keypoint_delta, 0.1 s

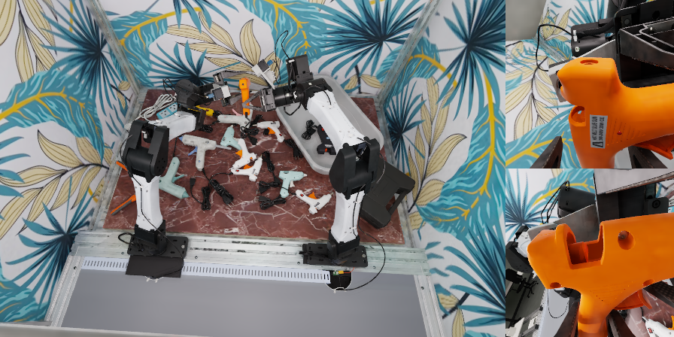R -20 624 567, -97 24 -8, 12 71 69, 24. L -24 609 646, 96 -25 11, 27 76 -59, 57. Camera 951, 0 88 48, 100 0 0

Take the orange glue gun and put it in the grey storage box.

R504498499503517518497482484 L497504499502502499499496506
